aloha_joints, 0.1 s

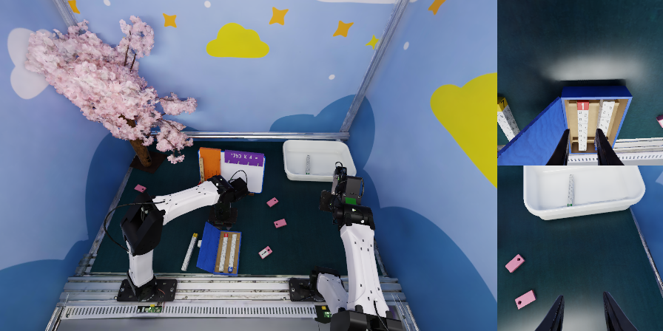R joints -10 54 55 -49 1 0, 265 -357 213, 65 -13 -75, -20 -98 -1, 36. L joints -49 111 87 -71 7 -44, 210 37 80, -14 0 -99, -8 -100 1, 26. Camera -135 -51 894, 63 -1 -78, 0 -100 1
[-0.854, 1.943, 1.524, -1.244, 0.115, -0.768, 0.27, -0.176, 0.949, 0.954, -0.857, 0.012, 0.008, 0.38]

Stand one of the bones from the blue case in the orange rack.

[-0.861, 1.946, 1.477, -1.191, 0.116, -0.775, 0.27, -0.176, 0.949, 0.954, -0.857, 0.012, 0.008, 0.38]
